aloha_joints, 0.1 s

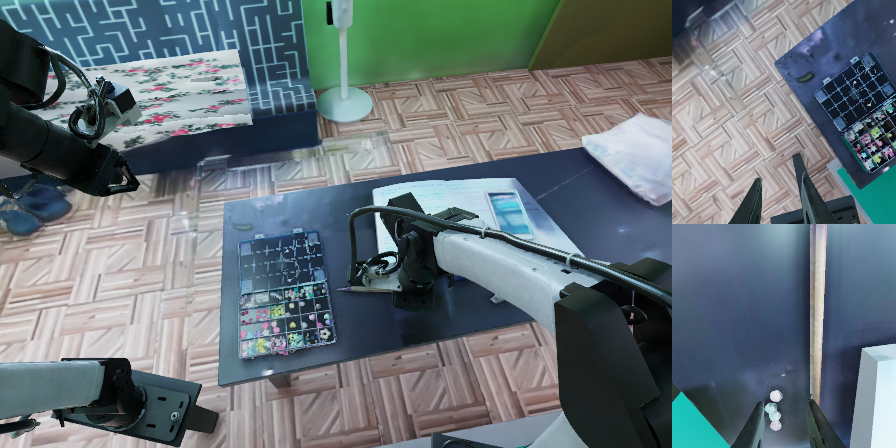R joints 34 104 65 -48 0 -60, 269 -128 32, 4 3 -100, 100 7 4, 28. L joints 11 77 88 -81 11 25, 276 334 265, 38 -11 -92, -27 -96 1, 26. Camera -3 -44 674, 54 10 -84, 18 -98 0
[0.198, 1.352, 1.544, -1.408, 0.193, 0.437, 0.28, 0.599, 1.823, 1.141, -0.846, 0.007, -1.043, 0.31]

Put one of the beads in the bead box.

[0.198, 1.352, 1.544, -1.408, 0.193, 0.437, 0.29, 0.601, 1.847, 1.142, -0.848, 0.007, -1.043, 0.30]
